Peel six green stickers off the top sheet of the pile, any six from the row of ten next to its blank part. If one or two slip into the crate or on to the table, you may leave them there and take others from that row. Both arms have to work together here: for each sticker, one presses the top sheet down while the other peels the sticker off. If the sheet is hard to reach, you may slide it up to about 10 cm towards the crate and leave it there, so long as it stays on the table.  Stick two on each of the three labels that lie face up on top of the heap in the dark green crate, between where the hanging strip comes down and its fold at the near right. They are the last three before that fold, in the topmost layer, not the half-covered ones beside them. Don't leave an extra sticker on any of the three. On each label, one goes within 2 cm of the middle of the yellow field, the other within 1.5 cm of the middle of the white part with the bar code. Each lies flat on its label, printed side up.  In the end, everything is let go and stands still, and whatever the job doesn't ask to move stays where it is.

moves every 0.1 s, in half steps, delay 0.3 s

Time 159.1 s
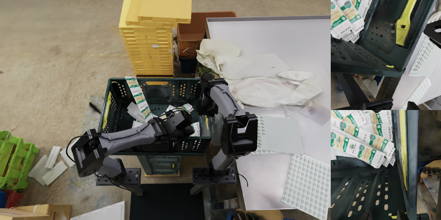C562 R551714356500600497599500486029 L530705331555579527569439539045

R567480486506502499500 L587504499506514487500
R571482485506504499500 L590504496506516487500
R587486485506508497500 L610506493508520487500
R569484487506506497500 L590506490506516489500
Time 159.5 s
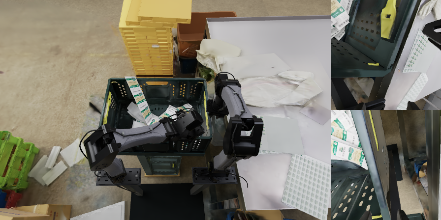C562 R563713355500600498598500480029 L543706331560576525568435533045

R565488490506506497500 L587508489506516489500
R569492491506508497500 L592508490506518487500
R586496493508512497500 L606512490506520487500
R570496497508510497500 L587514489504518489500
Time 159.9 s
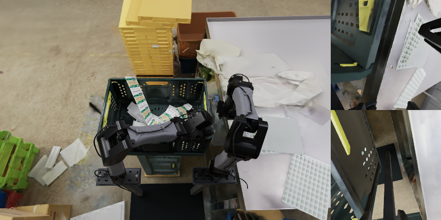C562 R574714353499600497596500473029 L554707331564574522568432527045

R571502503507510495500 L585518487504516489500
R578504506507512495500 L589520488504516489500
R592506508509518493500 L605524488504518487500
R579498512511514492500 L585524487504516489500
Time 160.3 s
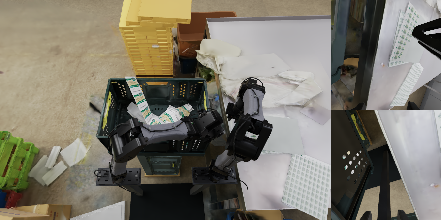C562 R585715350498600497593500464029 L566708331568571519568430521045

R582492518513514490500 L581528488504514489500
R590488521512516488500 L584532491504512489500
R604492518512520488500 L598536495504512487500
R587492515512516488500 L577536490502512490500
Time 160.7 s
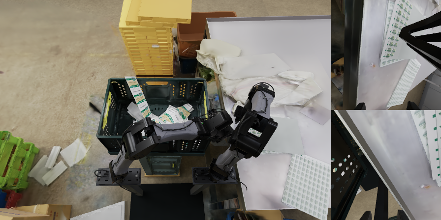C562 R596719347497600496589501454029 L579710331571568515566427516045

R585492513512514488500 L571542491502510490500
R591492514510516488500 L574542493502508490500
R607494514510520488500 L588546495502508488500
R591492514510516488500 L569544491502508490500
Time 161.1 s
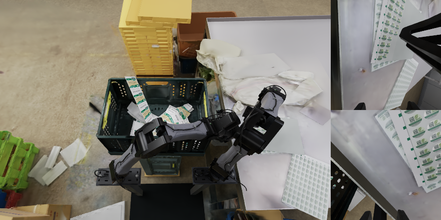C562 R607721347497600497584501445029 L589714332574566514565425513045

R587494511510516488500 L563546490501508492500
R591494510508518489500 L564546492501506492500
R605498512508520489500 L576546494502506490500
R606514508508522487500 L576560492501506492500
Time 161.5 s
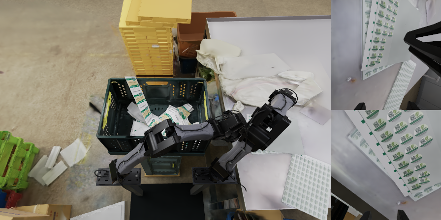C562 R618724346498600498577501436029 L598718333577563513562422511045

R598526505508522487500 L577568490501506492500
R576532507508516489500 L573572489501506494500
R565532512508512489500 L565576486499506496500
R551526516508508487500 L555586477
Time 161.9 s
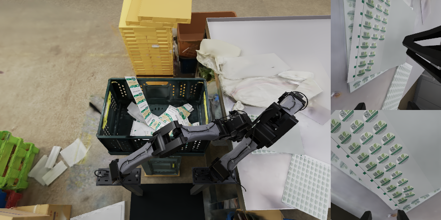C562 R630728345498600499571500429029 L609721335580559513558419509045

R543520518508504487500 L546594473
R537510515508504487500 L528588469497504505500
R530516510506504489500 L516590469497504507500
R525524504505504491500 L508586474497502507500
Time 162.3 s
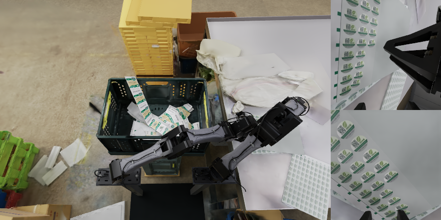C562 R636736345499600500567500426029 L621727336584554512553416507045

R520524501503504493500 L507572481
R518524499501504496500 L505570483
R520520501503504493500 L503564483
R522520501503504493500 L505562483
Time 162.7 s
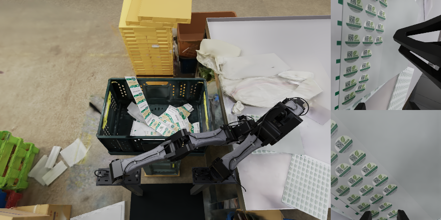C562 R638739347501600501567500426029 L622733334583555511555416507045

R520514499503504493500 L505558483
R518506499503504493500 L507558483
R518500499503502493500 L507558483
R516496500501502496500 L507558483
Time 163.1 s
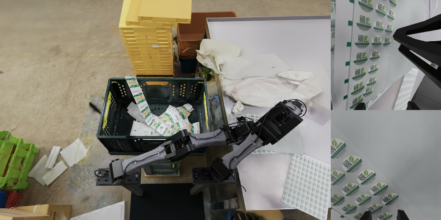C562 R638743347501600501567500426029 L622736334582556511556417507045

R516496500 L510558484
R516496500 L510556484
R516494500 L508554485
R514494502 L508544485
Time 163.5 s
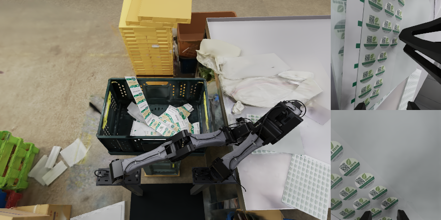C562 R638744347502600501567500426029 L622739334582557511556418507045

R511494504 L510534484
R509494507 L510532484
R509494507 L510534484
R507494507 L506532485
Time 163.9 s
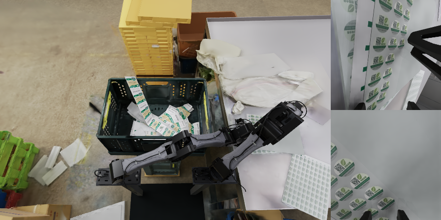C562 R639744346502600501566500425029 L622742333581558510557418508045

R505496503 L504524489
L499524492
L495524495
L493524495497498507500
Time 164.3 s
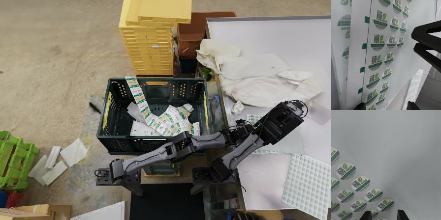C562 R640743347503600502566500425029 L623743332583554510554416506045

L491524495497498507500
L491524495497498507500
L491522495497500507500
L491522495497500507500
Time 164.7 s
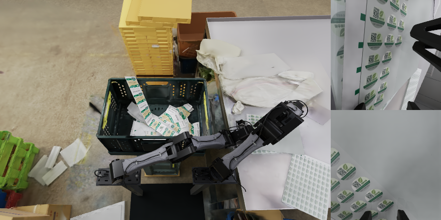C562 R640743347503600502566500425029 L624743332584553510553415506045

L491522495497500507500
L491522495499500506500
L491522495499500506500
L491522495499500506500
L491522495499500508500
L491522495497500509500
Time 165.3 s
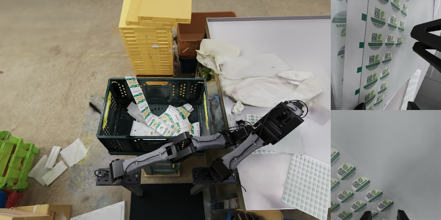C562 R640743347503600502566500425029 L624743332584553511553415507045

L491522495497500509500
R497510496 L491522495497502509500
R495516493498502502500 L491526495497502509500
R495520491497502505500 L491526495497502509500
R490524489497502507500 L491524497499500508500
R490526489495500507500 L491524497499500506500
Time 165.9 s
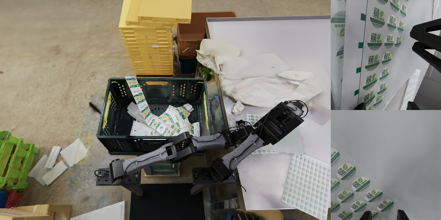C562 R640744347503600503566500425029 L624743332584553511552415507045

R491522491497500505500 L491524497499500506500
R491520491497500505500 L491526495497502509500
R491518491 L491526497497500509500
R491514493 L491524497499500508500
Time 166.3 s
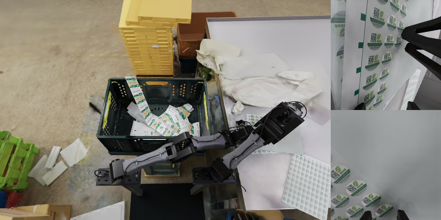C562 R640746346501600501566500425029 L624743332584553511552415507045

R493512493 L491524497499500506500
R491512491 L493522497499502506500
R491512491 L493524497499502506500
R491512491 L493522497499502506500
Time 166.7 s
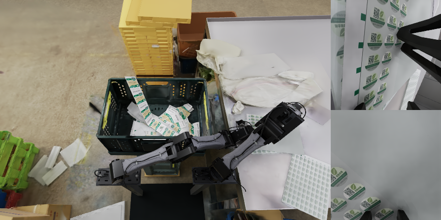C562 R640748346500600501566500425029 L624743332584553511552415507045

R491512491 L491522497499500506500
R489512492 L493522497499500506500
R489510492 L491524497499502506500
R489510492 L491522497499502506500
R491508491 L491524497499502506500
R489508492497500505500 L491524497499500506500
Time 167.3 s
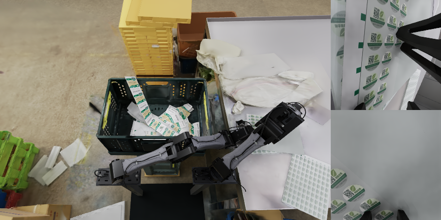C562 R640748346501600501566500425029 L624743332584553511552415507045

R489508492 L491522497499500506500
R489508492 L491524497499500506500
R489508492 L491524497499502506500
R489508492 L491524497499502506500
R489508492 L491524497499502506500
R489508492 L491524497499500506500
R493498495498500502500 L491522497499500506500
R495490497500500500500 L491524497499500506500
R498480498502500498500 L491524497499502506500
R502470502503500495500 L491524497499502506500
R500468500503500495500 L491524497499502506500
R496466501503500495500 L491524497499500506500
R496466501503500495500 L491524497499500506500
R498466500 L491524497499502506500
R500466502 L491524497499502506500
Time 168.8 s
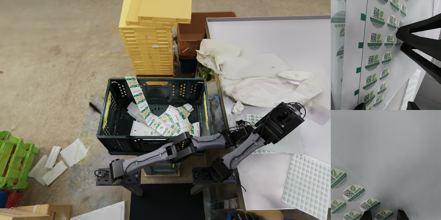C562 R640748346502600502566500425029 L624743332584553511552415507045

R501466504 L491524497499502506500
R501466504 L491524497499500506500
R501466504 L491524497499500506500
R503468504 L491524497499502506500
R505472503 L491524497499502506500
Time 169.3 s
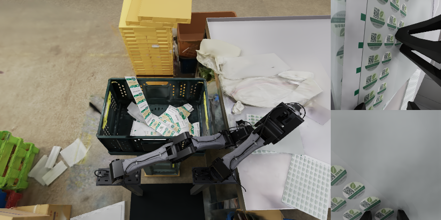C562 R639748346501600501566500425029 L624743332584553511552415507045

R503484504 L491524497499502506500
R503494504 L491524497499500506500
R503498504 L491524497499500506500
R503498504 L491524497499500506500
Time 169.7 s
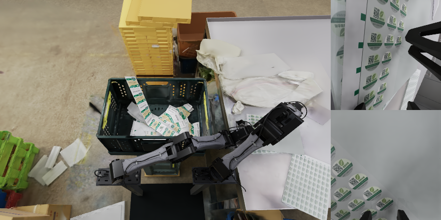C562 R639744345503600503566500425029 L624743332584553511552415507045

R505498505 L491524497499502506500
R505498505 L491524497497502507500
R505498503 L491524495497502507500
R505498503 L491524497499500506500
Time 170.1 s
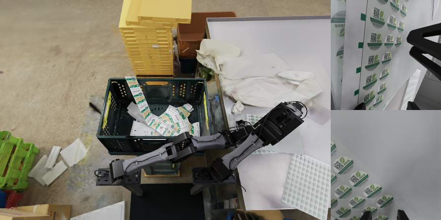C562 R639744345503600502566500425029 L624743332584553511552415507045

R505500503 L491522497499500506500
R505498503 L491524497499500506500
R505498503 L491524497499502506500
R502508500500500500500 L491524497499502506500
R499516496498500502500 L491524497499502506500
R499520494 L491524497499500506500
R495526495497500505500 L491524497499500506500
R493532493495500507500 L491524497499500506500
R493536493495500507500 L491524497499502506500
R491540491493500509500 L491524497499502506500
R491542491493500509500 L491524497499502506500
R491538491493500507500 L491524497499500506500
R493530493495500507500 L491524497499500506500
R493528493495500505500 L491524497499500506500
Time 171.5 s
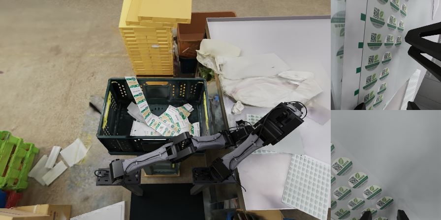C562 R639745345501600502566500425029 L624743332584553511552415507045

R493528493495500505500 L491524495499502506500
R493528493495500505500 L491524495497502507500
R495524495497500505500 L491526495497502509500
R497514496 L491524497499500508500
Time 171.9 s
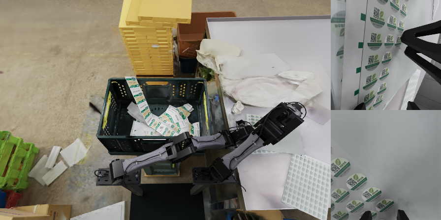C562 R638746345501600501566500425029 L624743332584553511552415507045

R500508498 L491522497499500506500
R500508498 L491522497499500506500
R500508498 L491522497499502506500
R500508498 L491522497499502506500
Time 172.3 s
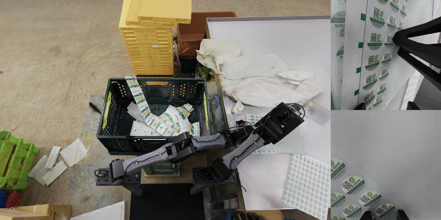C562 R638748345499600500566500425029 L624743332584553511552415507045

R500508498 L493522497499502506500
R500508498 L491522497499500506500
R500508498 L491522497499500506500
R500506498 L491522497499500506500
R500506498 L491524497499502506500
R497506496 L491522497499502506500
R502498500500500498500 L493522497499502506500
R504488501502500498500 L491522497499500506500
R507480503503500495500 L491522497499500506500
R511470506505500491500 L491522497499500506500
R516466510507500491500 L493522497499500506500
R518464513507500491500 L491522497499500506500
R518464513507500491500 L493522497499502506500
R518464513507500491500 L493522497499502506500
R516466512507500491500 L493522497499500506500
R514466512507500491500 L491522497499500506500
R512468510505500491500 L491522497499500506500
R511468508505500493500 L493522497499500506500
R509472509505500493500 L493522497499502506500
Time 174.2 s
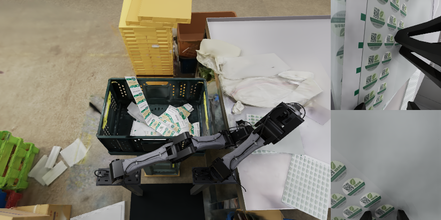C562 R639748345500600500566500425029 L624743332584553511552415507045

R505480505 L493522497499502506500
R498492500 L493522497499500506500
R495502497 L491522497499500506500
R495506497 L491522497499500506500
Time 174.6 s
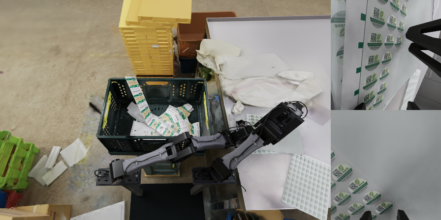C562 R640744346503600503566500425029 L624743332584553511552415507045

R495506497 L493522497499502506500
R493504497 L491522497499500506500
R495504497 L493522497499500506500
R495506497 L491522497499500506500
R495504497 L493522497499502506500
R495504497 L493522497499502506500
R495504497 L493522497499500506500
R493514495497500505500 L491522497499500506500
R491520491495500507500 L491522497499500506500
R491524491495500507500 L493522497499502506500
R488530490493500509500 L491522497499502506500
R488534488493500509500 L491522497499500506500
R486538488492500511500 L491522497499500506500
R484542486492500511500 L491522497499500506500
R484542486492500511500 L491522497499500506500
R486536488493500509500 L491522497499500506500
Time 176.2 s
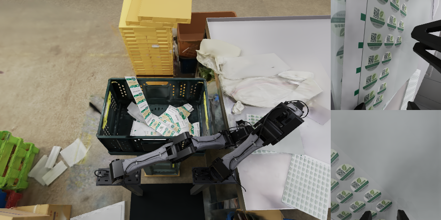C562 R641744346504600503566500425029 L624743332584553511552415507045

R488532490493500509500 L491522497499502506500
R488530490493500509500 L493522497499502506500
R488530490493500509500 L493522497499500506500
R488528490493500507500 L492522499499500506500
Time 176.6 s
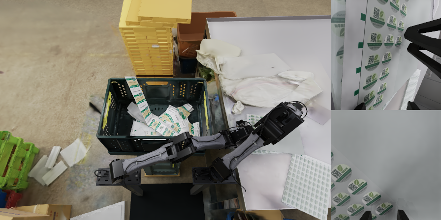C562 R640745346502600502566500425029 L624743332584553511552415507045

R488526490495500507500 L491522497499500506500
R491522491495500507500 L491522497499500506500
R493514493 L491522497499500506500
R495508495 L491522497499502506500
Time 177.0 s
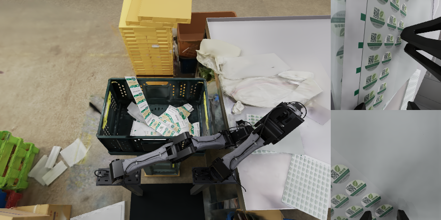C562 R640747346501600501566500425029 L624743332584553511552415507045

R495508495 L491522497499502506500
R495508495 L493522497499502506500
R495508495 L491522497499500506500
R495508495 L491522497499500506500
R495508495 L491522497499500506500
R495508495 L491522497499500506500
R495506495 L491522497499500506500
